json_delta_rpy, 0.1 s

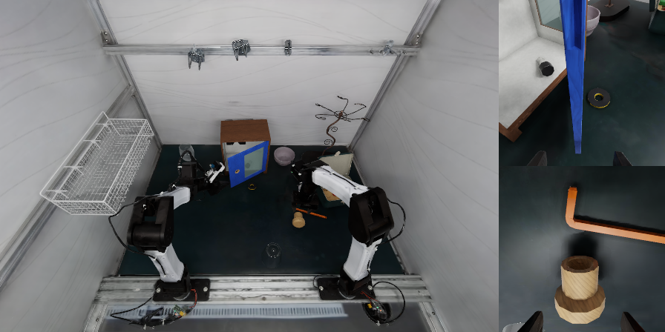R 288 -173 81, -15 2 -99, -14 -99 0, 59. L 423 170 118, 50 -76 -42, -84 -55 0, 50. Camera -130 65 883, 64 -1 -77, -1 -100 1

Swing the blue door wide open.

{"right": {"position": {"x": 0.8, "y": 0.7, "z": -0.1}, "rotation": {"roll": 0.3, "pitch": 0.0, "yaw": -0.2}, "grip": 0.64}, "left": {"position": {"x": 1.3, "y": -1.0, "z": 7.0}, "rotation": {"roll": -4.1, "pitch": -4.1, "yaw": -0.3}}}
